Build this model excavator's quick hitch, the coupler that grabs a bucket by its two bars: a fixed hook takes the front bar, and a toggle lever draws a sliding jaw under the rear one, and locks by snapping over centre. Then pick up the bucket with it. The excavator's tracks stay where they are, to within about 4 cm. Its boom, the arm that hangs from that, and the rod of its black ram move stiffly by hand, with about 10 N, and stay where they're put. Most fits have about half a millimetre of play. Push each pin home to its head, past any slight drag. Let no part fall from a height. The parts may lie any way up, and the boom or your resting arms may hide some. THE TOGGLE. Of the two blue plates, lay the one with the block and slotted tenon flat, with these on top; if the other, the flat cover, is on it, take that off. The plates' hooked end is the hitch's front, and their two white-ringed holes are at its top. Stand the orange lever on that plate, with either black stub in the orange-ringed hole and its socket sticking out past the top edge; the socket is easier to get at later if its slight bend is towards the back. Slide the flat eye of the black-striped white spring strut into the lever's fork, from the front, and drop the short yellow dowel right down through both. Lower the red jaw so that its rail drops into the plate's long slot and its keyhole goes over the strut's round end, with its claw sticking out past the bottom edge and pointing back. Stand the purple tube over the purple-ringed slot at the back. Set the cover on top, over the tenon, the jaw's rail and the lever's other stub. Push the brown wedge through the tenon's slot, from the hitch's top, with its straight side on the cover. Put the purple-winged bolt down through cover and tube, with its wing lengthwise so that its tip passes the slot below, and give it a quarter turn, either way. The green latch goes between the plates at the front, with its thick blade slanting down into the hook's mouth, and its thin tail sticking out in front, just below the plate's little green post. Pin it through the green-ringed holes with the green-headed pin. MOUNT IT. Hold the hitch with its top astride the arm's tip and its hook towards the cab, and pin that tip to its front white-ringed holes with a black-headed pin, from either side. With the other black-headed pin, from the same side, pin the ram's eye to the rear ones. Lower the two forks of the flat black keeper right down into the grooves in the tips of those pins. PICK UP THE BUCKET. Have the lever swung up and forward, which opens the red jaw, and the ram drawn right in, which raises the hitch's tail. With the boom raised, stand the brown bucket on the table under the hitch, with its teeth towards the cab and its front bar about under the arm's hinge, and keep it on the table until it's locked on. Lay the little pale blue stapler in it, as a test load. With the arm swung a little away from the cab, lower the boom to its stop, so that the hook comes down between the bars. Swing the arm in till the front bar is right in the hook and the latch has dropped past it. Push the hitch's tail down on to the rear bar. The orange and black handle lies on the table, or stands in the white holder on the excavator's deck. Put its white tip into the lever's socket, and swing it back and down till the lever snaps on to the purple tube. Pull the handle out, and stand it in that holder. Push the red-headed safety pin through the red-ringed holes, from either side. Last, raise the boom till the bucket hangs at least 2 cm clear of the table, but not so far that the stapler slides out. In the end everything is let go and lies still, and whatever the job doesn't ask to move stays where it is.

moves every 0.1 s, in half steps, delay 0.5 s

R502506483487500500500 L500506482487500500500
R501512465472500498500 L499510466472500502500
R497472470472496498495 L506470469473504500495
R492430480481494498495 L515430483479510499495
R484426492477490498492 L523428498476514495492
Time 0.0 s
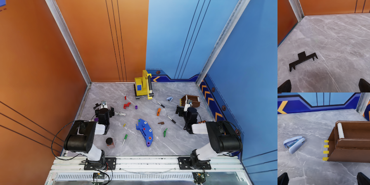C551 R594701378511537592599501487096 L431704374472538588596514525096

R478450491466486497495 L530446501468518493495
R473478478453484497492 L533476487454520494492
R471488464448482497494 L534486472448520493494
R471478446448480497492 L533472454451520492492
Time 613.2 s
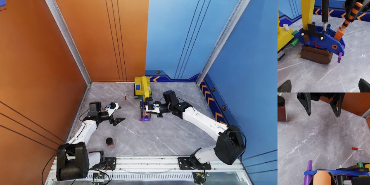C551 R515671346415551513493464593014 L475678347588529537539500408096

R505514480533472487500 L489502499500502500500
R508520470550462480500 L482500505
R510524465559458475500 L477494511
R512530466566458469500 L475488515
R515536469571460468500 L476484513503506499500
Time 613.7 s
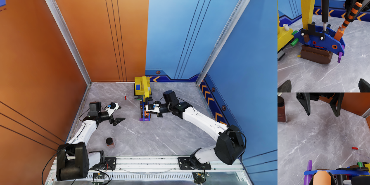C551 R515670346415551513493464593014 L475678347588530537539500408096

R517542473573464464500 L478486514504506497500
R519546478575468460500 L480486515504504497500
R524552483572474452500 L488488506
R527556484570478447500 L497488501
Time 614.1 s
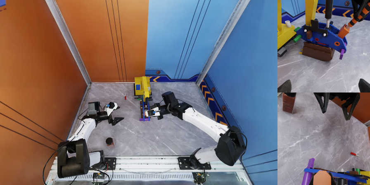C551 R515672341418556510475449582014 L472680349587531538540499408096

R533560487566480441500 L502488496
R540566486561482434500 L501488498
R544566488554484428500 L501488498
R547564489551486427500 L503488499
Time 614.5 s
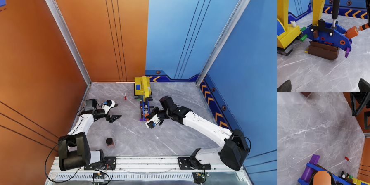C551 R515677335425565514452433556015 L468679352587531538540500408096

R551562491544486421500 L500490500
R552564489538486416500 L500496500
R551558491533486412500
R553552492531486408500
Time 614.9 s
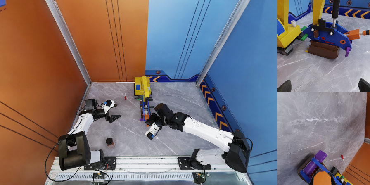C551 R516682331437574525433432531015 L468679352587531538540500408096

R552548494527488407500
R554546495526490404500
R552542494524492403500
R551538496524494403500
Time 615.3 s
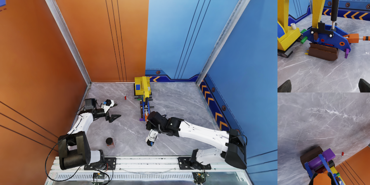C551 R517688329460581542412454507015 L468677352588530537539500408096

R545542495518502407500
R537550491511510412500
R524566492493520437500
R512580493475526464500
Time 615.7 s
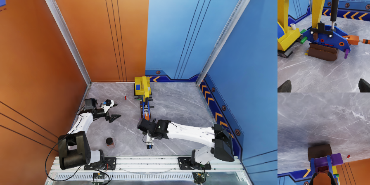C551 R518692328488584554401487497015 L468677352588529537538500408096

R509582500463530489500
R505582504454532504500
R506572514459528507500
R509560522469522505500
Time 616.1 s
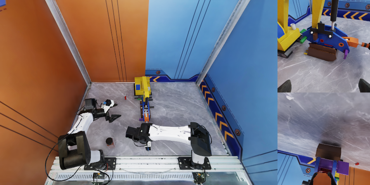C551 R517696328519576562403525500015 L468677352588529537538500408096

R509548518480514499500
R510538516488508497500
R514520511498500490500
R521508508503496484500
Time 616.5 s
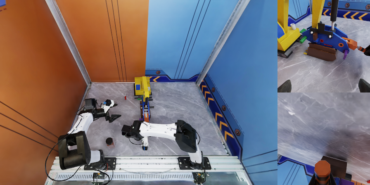C551 R517703329531582549405530510015 L468677352588529537538500408096

R519502502506494483500
R516498499506492483500
R515500501508492484500
R516500503508492484500
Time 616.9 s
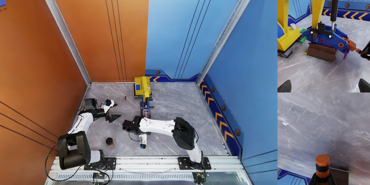C551 R517707330530587538405527515015 L468677352588529537538500408096

R516500503505492485500
R516500503505492485500
R516500503505492485500
R516500503505492485500
R516502503504494487500
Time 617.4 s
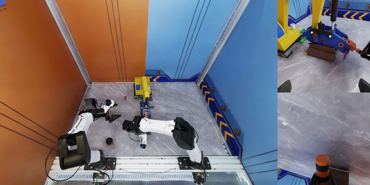C551 R517707330531587539405527515015 L468677352588529537538500408096

R516502503504494487500
R514504502503496488500
R513504502503498490500
R511502501501498494500
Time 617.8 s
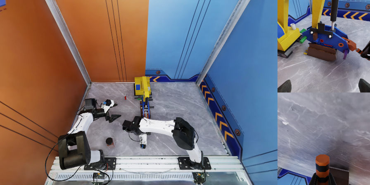C551 R517706330531586540405527515015 L468677352588529537538500408096

R511502501
R509502500
R507500499
R506500496
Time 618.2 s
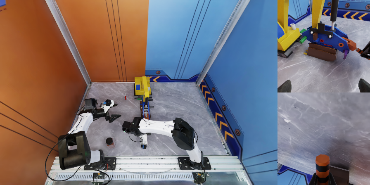C551 R518706330532585542405530513015 L468677352588529537538500408096

R506500496
R504500495
R504500495
R504500495
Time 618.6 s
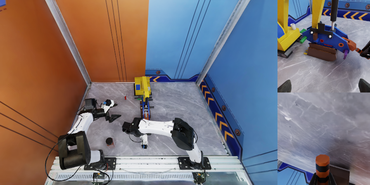C551 R518707331534583544406532512015 L468677352588529537538500408096

R504500495
R504500495
R504500495
R503500495
R503504488494502499490
R504510482492500498490
R504510482492500498490
R503508484492500498490
R501510479489502499490
R501516470487502498490
R503516466487502498490
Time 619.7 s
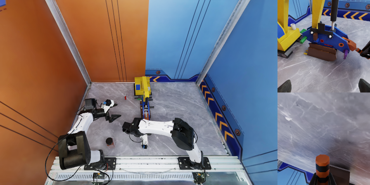C551 R518707331534583544406532512014 L468677352588529537538500408096

R505516467489502499490
R505516471493502501490
R502514477495502502490
R500514482496504503490
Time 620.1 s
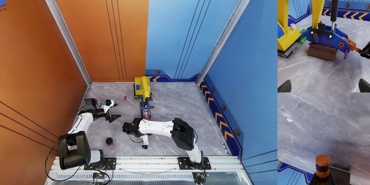C551 R519707330535583543406533511014 L468677352588529537538500408096

R494510486499504506490
R489504490501504507490
R488502492503502508490
R486500493505500509490
